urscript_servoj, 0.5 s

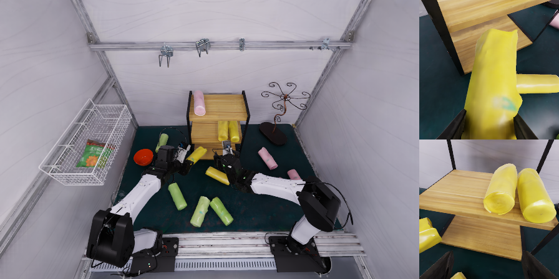R joints 50 96 57 15 38 14, 378 -13 199, 94 16 -31, 17 -98 2, 76. L joints -14 73 47 -14 18 7, 344 168 169, 63 -47 -62, -53 -84 10, 44. Camera -133 60 892, 65 0 -76, -1 -100 -1
servoj([0.8771, 1.6712, 1.0035, 0.2546, 0.6621, 0.2405]) # right
rq_move(44) # right
servoj([-0.2378, 1.2802, 0.8159, -0.2508, 0.3195, 0.1228]) # left
rq_move(134) # left

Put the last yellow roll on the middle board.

servoj([0.6952, 1.5615, 0.6234, 0.5435, 0.0232, -0.0186]) # right
rq_move(42) # right
servoj([-0.7023, 1.1801, 0.8409, -0.2322, -0.4503, -0.3094]) # left
rq_move(255) # left
